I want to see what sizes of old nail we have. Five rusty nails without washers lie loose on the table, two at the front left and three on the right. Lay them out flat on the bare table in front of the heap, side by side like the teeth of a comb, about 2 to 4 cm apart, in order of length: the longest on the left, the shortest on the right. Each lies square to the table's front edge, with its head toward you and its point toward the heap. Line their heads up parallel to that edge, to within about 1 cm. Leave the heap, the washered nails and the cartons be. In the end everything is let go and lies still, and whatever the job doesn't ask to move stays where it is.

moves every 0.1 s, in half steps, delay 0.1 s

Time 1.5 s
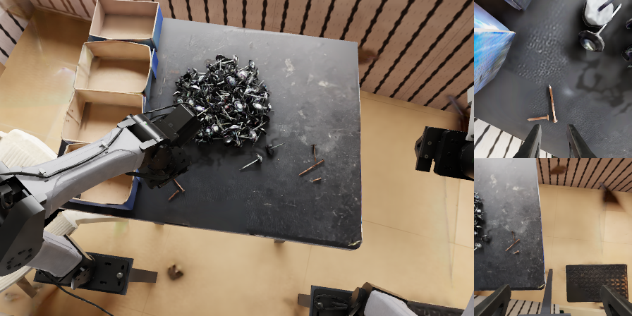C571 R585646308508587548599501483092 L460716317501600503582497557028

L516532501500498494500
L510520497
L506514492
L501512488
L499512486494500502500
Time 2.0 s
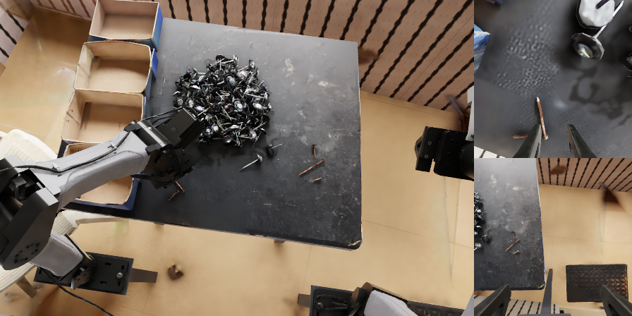C571 R585646308508587548599501483092 L462719319504600507581492558028

L497512484494500504500
L497512484492500504500
L495510482492500504500
L495510484494498504500
L495504488
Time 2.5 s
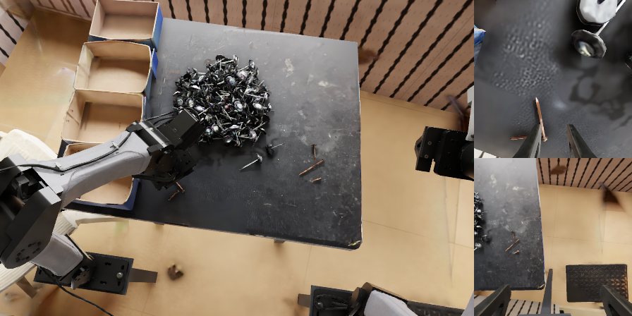C571 R585646308508587548599501483092 L462720318504600505581494558028

L496502492
L494500494
L494500496
L494500496
L494500496
L496500496
L496500496
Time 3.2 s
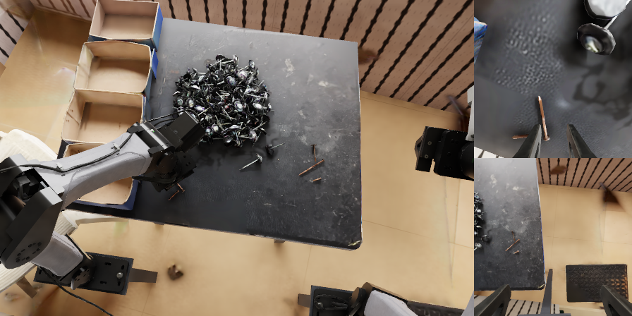C571 R585646308508587548599501483092 L462720317504600505581494558027

hold
hold
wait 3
L500504498498502500500
L498508496496502502500
L496514492494502504500
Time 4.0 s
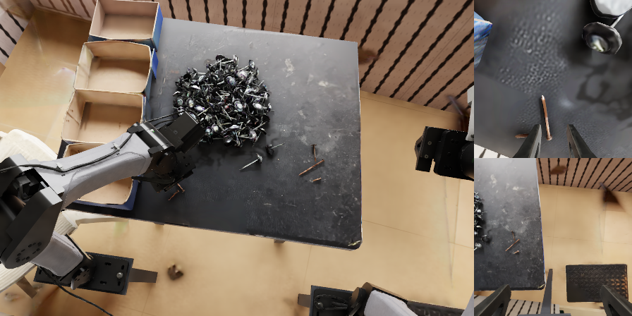C571 R585646308508587548599501483092 L461720316503600504581496559027

L497518490494502506500
L496516492494502504500
L496516492496502504500
L496512494496500504500
L496512494
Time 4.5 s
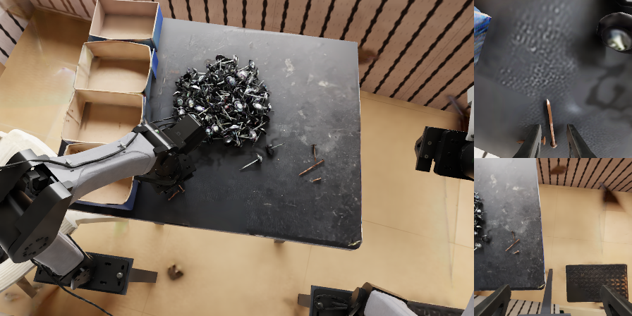C571 R585646308508587548599501483092 L461723315500600500581500558027

L496510496
L498508496498500502500
L498506498
L500506500
L500504500
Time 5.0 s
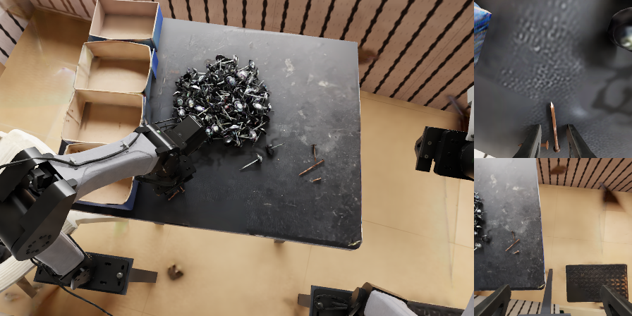C571 R585646308508587548599501483092 L460724314499600499581502558027

L500504500
hold
L500504500
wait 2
L500504500498500500473
L500504500498500500473
L496504498498500502491
L496504498
L496504498
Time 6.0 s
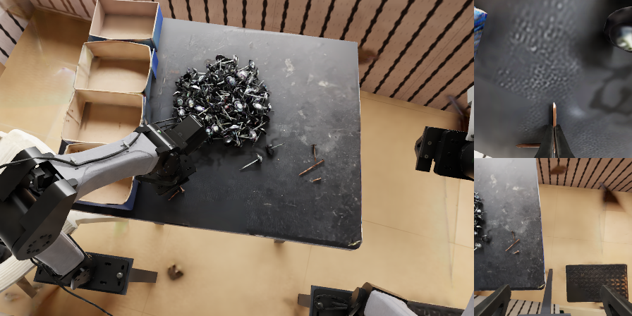C571 R585646308508587548599501483092 L461724315499600499581501558002

L496504498
L496504498
L496504498
L496504498
L496504496
L496504496
L496504498
L496504498
L496504496
L496496498
L496488498
L496466498
L496444498
L500418500
L508398506504502496499
L518406501506516494499
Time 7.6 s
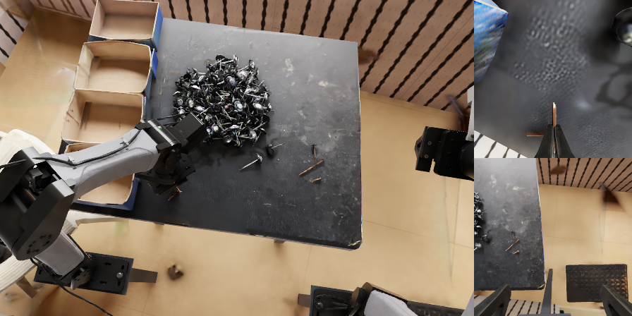C571 R585646308508587548599501483092 L460719314495600495581506558002

L526418491508528492499
L545450476508556492499
L562472469510576491499
L576488470513590487499
L583500474513596485499
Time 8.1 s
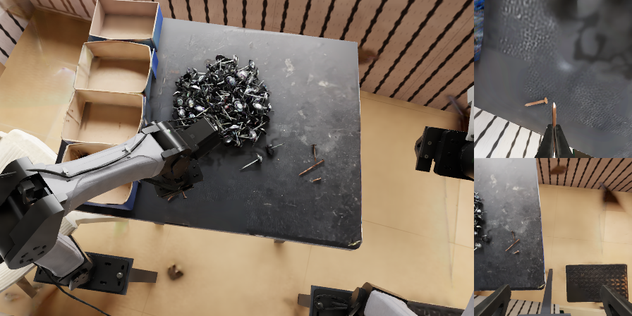C571 R585646308508587548599501483092 L467714306495600496595506530002

L577512490513582485499
L568520499511568485499
L554516511511544483499
L541512516511528483499
L531506516509516484499
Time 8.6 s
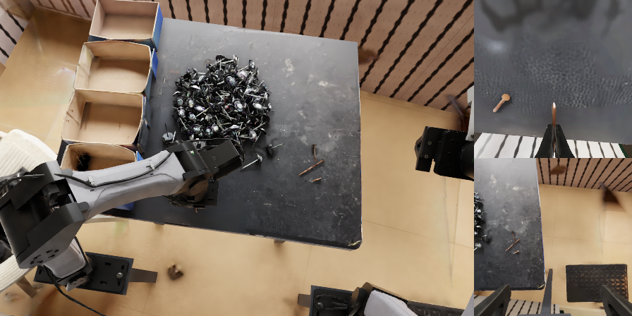C571 R585646308508587548599501483092 L475719302497600498600503493002

L525506513509512486499
L525500513509508488499
L523496513507506488499
L523494513507506488499
L523492513507506488499
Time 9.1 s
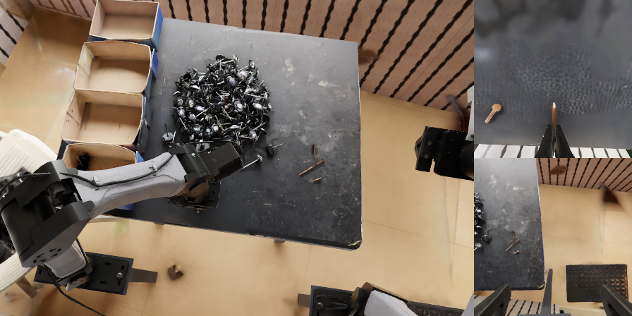C571 R585646308508587548599501483092 L475721302497600499600502490002

L523490513507506488499
L521490513507506488499
L519490511506504490499
L514490509506502492499
L510492506504502494499
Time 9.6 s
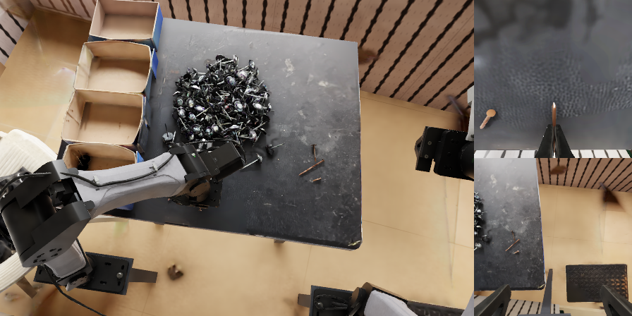C571 R585646308508587548599501483092 L477721304501600501599499488002

L506492504
L504492502
L502492500
L500492500
L500492500
L500494500
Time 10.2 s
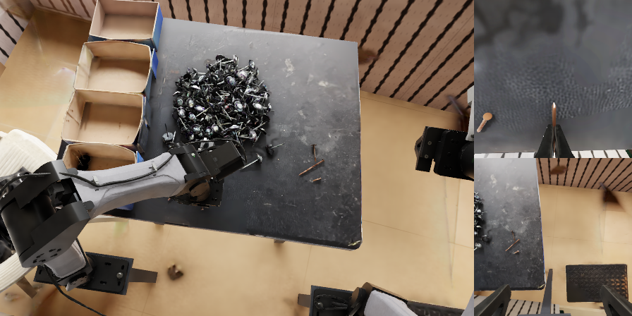C571 R585646308508587548599501483092 L478721304502600502599498487002

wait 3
L496506498498498502499
L494510496498498504499
L494516496496498506499
L492522496496498508499
L490524494496498510499
L490528494493498512499
L490530494493498512499
L488530493493498512499
L490524496496498510499
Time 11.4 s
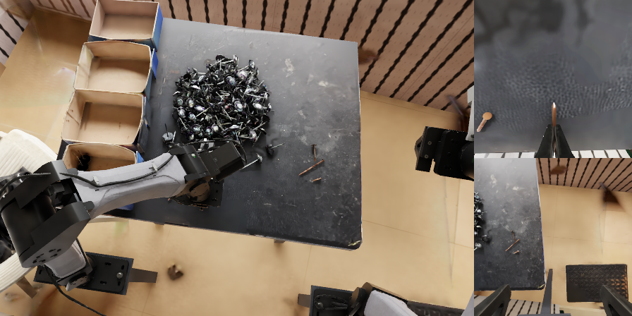C571 R585646308508587548599501483092 L478722304501600501599499487002

L492522496496498508499
L492522496496498508499
L492520496496498508499
L492522496496498508499
L492518496496498508499
L496510498
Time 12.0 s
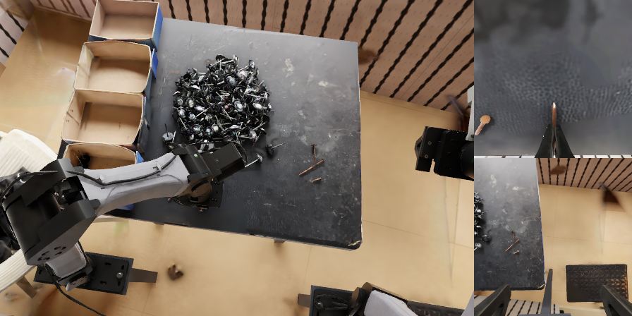C571 R585646308508587548599501483092 L477724303498600499599501487002

hold
hold
L498500500500498502516
L498500500500498502516
L500500500500498500512
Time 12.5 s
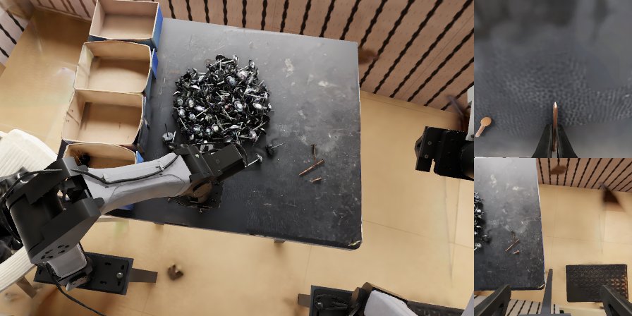C571 R585646308508587548599501483092 L475724303496600500599504487016

L508500500
L508500500
L508500500
L508500500
L508500500
L508500500
L508500500
L508500500
L506500500
L506500500
L506500500
L506492500
L506484500
L504460500
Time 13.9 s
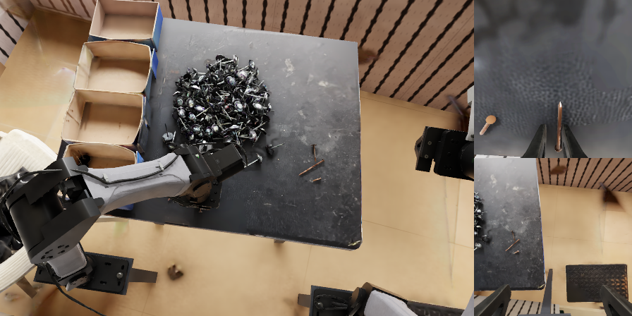C571 R585646308508587548599501483092 L476724303497600499599503488017

L504434502
L498414506502504500500
L486402501502506502500
L460420502502524504510
L440442505502542506510
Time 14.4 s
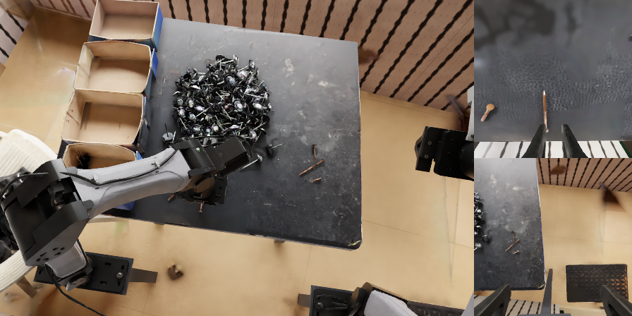C571 R585646308508587548599501483092 L480715304501600500599499486022

L415474512502570508505
L395500521502588508500
L393516519502590508500
L417518520502588504500
L455512518506566498500
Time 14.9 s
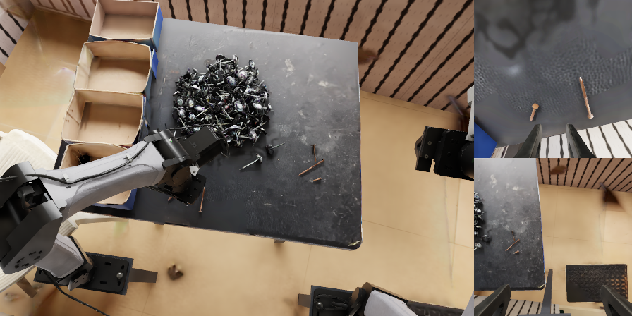C571 R585646308508587548599501483092 L464717306497600497585501447026

L477510517508548494500
L487504513508528494500
L491498514508516496500
L491492514506508496500
L489492511506506498500
